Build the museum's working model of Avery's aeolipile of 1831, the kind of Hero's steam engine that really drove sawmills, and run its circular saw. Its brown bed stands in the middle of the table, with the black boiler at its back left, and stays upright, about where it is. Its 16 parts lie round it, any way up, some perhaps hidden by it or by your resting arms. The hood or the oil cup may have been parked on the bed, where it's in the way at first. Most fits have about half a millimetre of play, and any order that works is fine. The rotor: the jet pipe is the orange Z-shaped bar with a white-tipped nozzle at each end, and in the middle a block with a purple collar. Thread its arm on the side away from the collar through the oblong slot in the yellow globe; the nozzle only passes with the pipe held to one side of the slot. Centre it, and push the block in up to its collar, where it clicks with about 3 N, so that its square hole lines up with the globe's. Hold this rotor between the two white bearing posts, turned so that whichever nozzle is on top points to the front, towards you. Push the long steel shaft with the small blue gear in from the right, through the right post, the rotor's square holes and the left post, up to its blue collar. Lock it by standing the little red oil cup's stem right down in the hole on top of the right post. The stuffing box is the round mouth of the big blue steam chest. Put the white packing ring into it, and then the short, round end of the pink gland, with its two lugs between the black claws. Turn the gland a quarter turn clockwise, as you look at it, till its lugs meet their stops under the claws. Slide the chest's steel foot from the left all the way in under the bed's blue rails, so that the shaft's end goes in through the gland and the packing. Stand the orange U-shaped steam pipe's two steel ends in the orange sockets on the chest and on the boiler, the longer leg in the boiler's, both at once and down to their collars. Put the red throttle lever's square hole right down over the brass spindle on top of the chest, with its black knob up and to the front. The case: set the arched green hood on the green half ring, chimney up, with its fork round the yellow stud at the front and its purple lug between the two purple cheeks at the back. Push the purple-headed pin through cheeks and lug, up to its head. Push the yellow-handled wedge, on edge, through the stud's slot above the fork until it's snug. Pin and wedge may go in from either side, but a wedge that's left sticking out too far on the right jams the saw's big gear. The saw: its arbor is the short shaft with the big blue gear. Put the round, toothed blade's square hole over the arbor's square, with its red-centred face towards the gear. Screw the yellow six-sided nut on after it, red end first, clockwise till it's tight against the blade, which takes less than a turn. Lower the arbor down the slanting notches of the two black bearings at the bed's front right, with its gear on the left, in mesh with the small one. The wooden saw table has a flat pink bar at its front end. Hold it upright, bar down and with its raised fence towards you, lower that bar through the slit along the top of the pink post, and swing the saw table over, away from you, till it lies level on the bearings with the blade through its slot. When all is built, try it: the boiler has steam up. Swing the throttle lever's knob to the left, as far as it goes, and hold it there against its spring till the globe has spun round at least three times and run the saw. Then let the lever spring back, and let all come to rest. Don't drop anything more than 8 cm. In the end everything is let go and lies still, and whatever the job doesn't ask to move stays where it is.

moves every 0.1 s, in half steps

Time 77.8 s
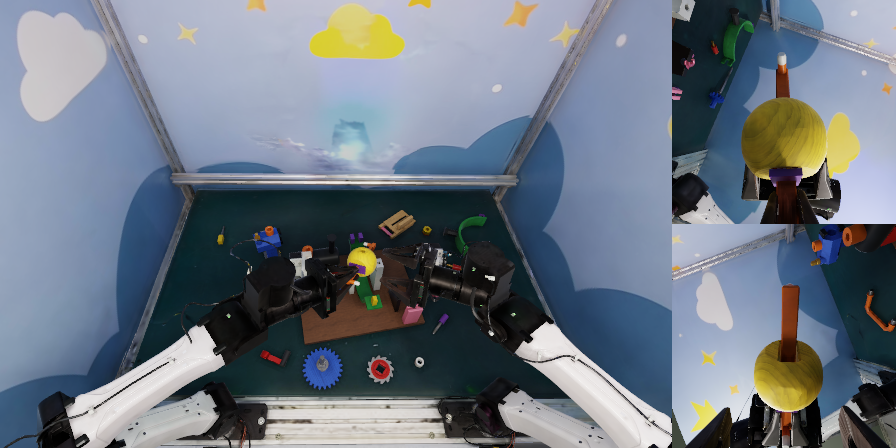C550 R524640342410517541502593464069 L510638337583520552499407537012

R531538514500512477500
R563560522506522460500
R593570526512530446500
R626578525519536431500
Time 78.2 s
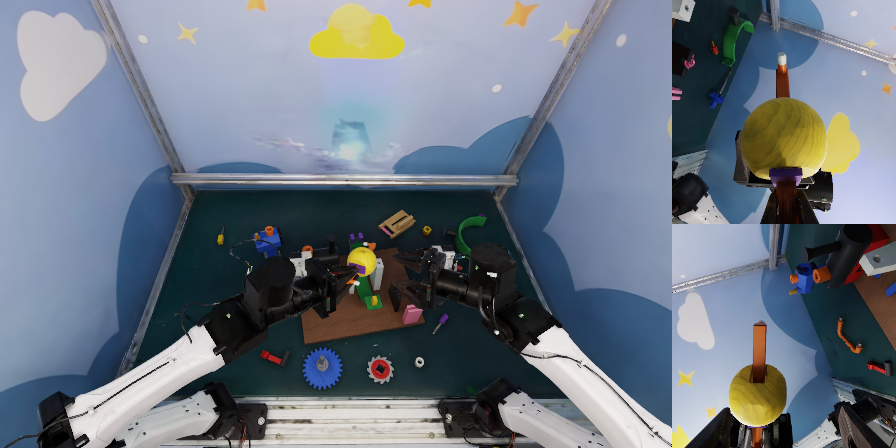C550 R533648345419531550515593466069 L510638337583520552499407537012

R646584519520536418500
R656584510518530410491
R658584501513526405491
R657578497506516404489
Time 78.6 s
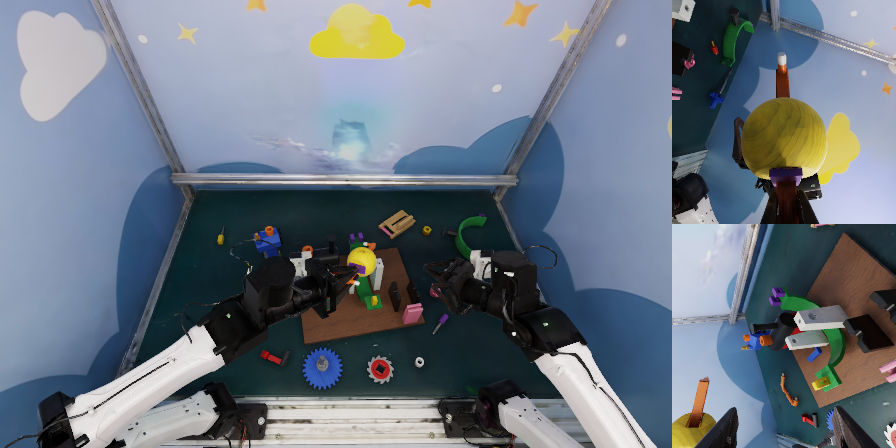C550 R556660348447553566545584468059 L510638337583520552499407537012

R656572493501510404494
R654566494492502404494
R653562493485496405500
R651562494474490411500
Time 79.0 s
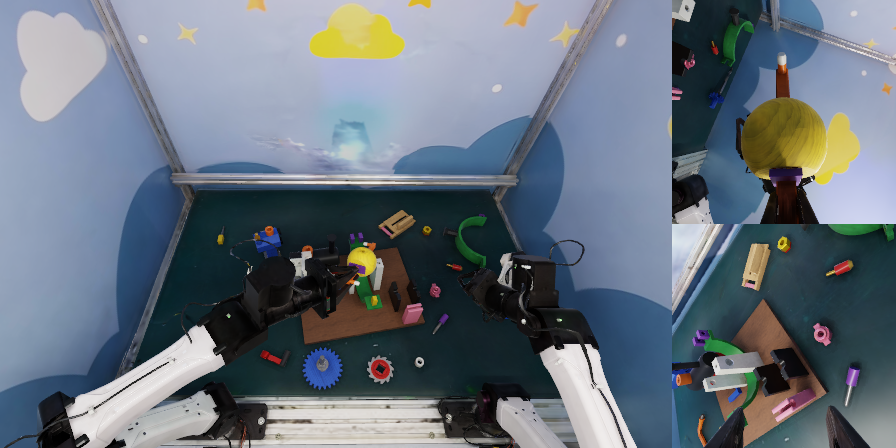C550 R581670348480572567574555462052 L510638337583520552499407537012

R653564493464486415500
R650562487458482426500
R649556483457480433500
R629558485461480449500
